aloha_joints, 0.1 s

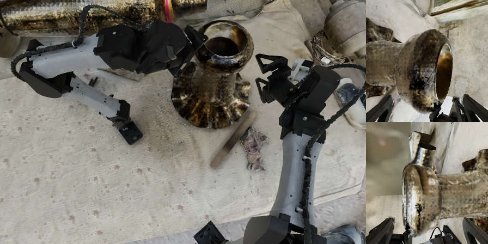R joints 30 108 102 -19 -43 63, 407 51 327, 24 92 -31, 8 -34 -94, 92. L joints -39 62 77 -52 -35 -104, 286 205 357, 87 4 -49, 49 -14 86, 93. Camera 2 -93 841, 23 28 -93, 78 -62 0
[-0.678, 1.090, 1.348, -0.900, -0.618, -1.813, 0.99, 0.515, 1.887, 1.777, -0.325, -0.750, 1.096, 0.99]

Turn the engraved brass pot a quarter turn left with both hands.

[-0.688, 1.138, 1.328, -1.023, -0.735, -1.752, 1.00, 0.511, 1.844, 1.748, -0.454, -0.825, 1.045, 1.00]
